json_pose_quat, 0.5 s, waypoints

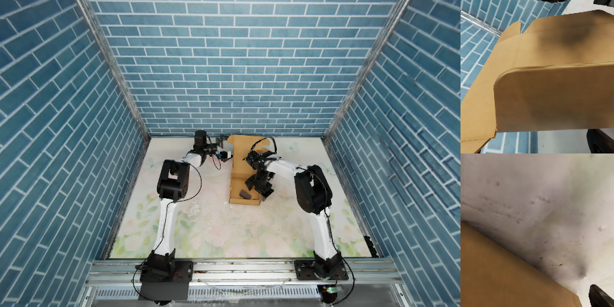R 334 -85 20, -16 6 -99, -70 -71 7, 85. L 547 36 135, 21 -97 -13, -54 -1 -84, 92. Camera -121 66 888, 64 -1 -77, -1 -100 1
{"right": {"position": [0.334, -0.085, 0.020], "rotation": [0.003, 0.920, -0.383, -0.085], "gripper": 0.085}, "left": {"position": [0.547, 0.036, 0.135], "rotation": [0.111, 0.282, -0.696, 0.651], "gripper": 0.092}}

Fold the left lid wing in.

{"right": {"position": [0.330, -0.087, 0.014], "rotation": [0.015, 0.921, -0.379, -0.088], "gripper": 0.086}, "left": {"position": [0.547, 0.036, 0.140], "rotation": [0.108, 0.276, -0.695, 0.655]}}
